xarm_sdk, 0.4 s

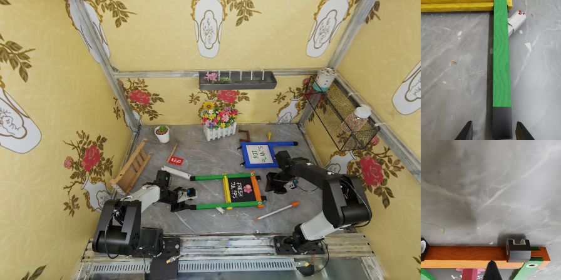R 239 -219 46, -3 33 -94, -100 -7 0, 0. L 180 169 46, 4 -70 -71, -100 -5 -1, 41. Camera -140 64 889, 65 0 -76, -1 -100 -1
right.set_servo_cartesian([238.8, -218.9, 46.2, 179.9, 19.5, -85.9])
right.set_gripper_position(0)
left.set_servo_cartesian([179.7, 169.3, 46.4, -179.5, -44.9, -87.5])
left.set_gripper_position(367)

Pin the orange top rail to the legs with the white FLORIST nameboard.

right.set_servo_cartesian([238.7, -219.0, 46.2, 179.9, 19.5, -85.9])
left.set_servo_cartesian([171.5, 172.3, 50.1, -180.8, -44.2, -87.6])
left.set_gripper_position(373)
